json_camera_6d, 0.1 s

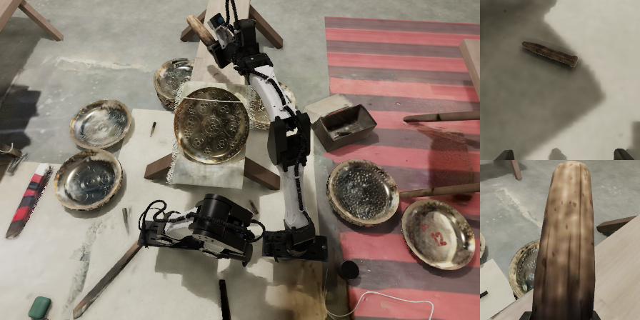R -87 -377 951, -64 -44 63, 72 -64 28, 33. L 5 245 1055, 39 -18 90, 77 60 -22, 62. Camera 1106, 2 -46 -89
{"right": {"position": [-0.087, -0.377, 0.951], "rotation": [-0.282, -0.628, -0.725, 0.717, -0.640, 0.277], "gripper": 0.033}, "left": {"position": [0.005, 0.245, 1.055], "rotation": [0.499, -0.783, -0.372, 0.773, 0.596, -0.218], "gripper": 0.062}}

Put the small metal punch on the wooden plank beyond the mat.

{"right": {"position": [-0.087, -0.377, 0.951], "rotation": [-0.281, -0.627, -0.727, 0.716, -0.641, 0.276], "gripper": 0.000}, "left": {"position": [0.037, 0.219, 1.058], "rotation": [0.637, -0.698, -0.328, 0.644, 0.715, -0.272], "gripper": 0.063}}
